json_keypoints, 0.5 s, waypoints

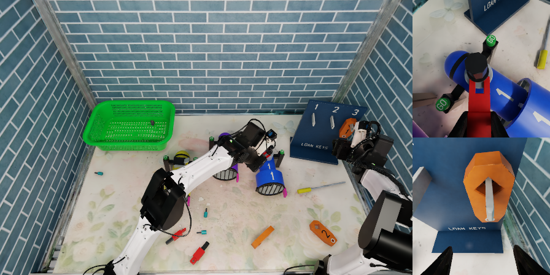R 436 -476 164, 85 -13 -51, -20 -98 -9, 72. L 397 -155 129, 36 -53 -77, -83 -56 0, 24. Camera -106 45 886, 63 0 -78, -1 -100 0
{"right": {"points": [333.8, -460.7, 225.1, 445.3, -431.7, 168.5, 426.9, -521.0, 160.4]}, "left": {"points": [353.9, -91.6, 220.8, 379.1, -167.3, 128.5, 415.2, -143.0, 128.7]}}

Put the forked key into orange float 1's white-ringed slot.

{"right": {"points": [344.4, -467.0, 248.5, 464.0, -448.2, 205.5, 442.6, -537.4, 204.7]}, "left": {"points": [342.6, -72.3, 231.4, 375.0, -140.4, 137.5, 391.6, -129.3, 137.2]}}
